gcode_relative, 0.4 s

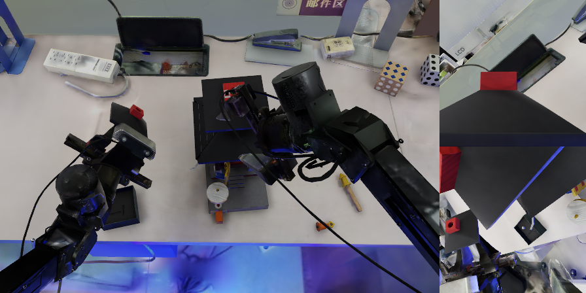R 337 -20 282, 37 61 -70, -55 -47 -69, 80. L 394 184 213, 97 -17 -18, -24 -73 -64, 32. Camera 0 -2 862, 48 1 -88, -1 -100 -1

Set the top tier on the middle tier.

T1 G91 G1 X-12.1 Y0.0 Z-3.0 A0.5 B8.9 C-6.5 S84.4
T2 G91 G1 X-36.8 Y-39.4 Z-2.6 A8.1 B-4.1 C-6.4 S21.0
